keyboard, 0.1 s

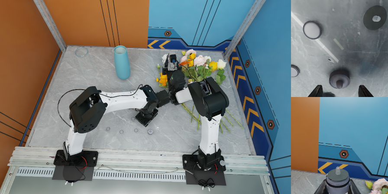R 149 658 643, -6 -16 99, 99 -11 4, 25. L 23 806 332, 0 100 0, 65 0 76, 47. Camera 837, 2 86 51, 100 -2 0

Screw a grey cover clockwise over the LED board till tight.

R> x25 L> f3
